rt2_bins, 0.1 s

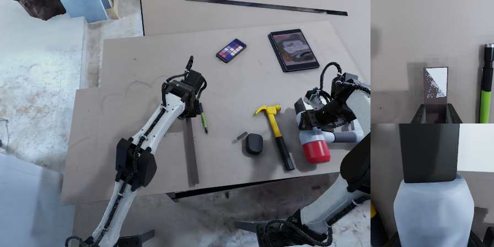R 348 -464 66, 2 5 -100, 0 -100 -5, 60. L 469 -8 40, 21 -9 -97, 0 -100 9, 21. Camera 80 26 791, 42 -2 -91, -10 -100 -2

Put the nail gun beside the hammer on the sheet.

0 128 128 128 128 128 128 203 128 128 128 128 128 128 255
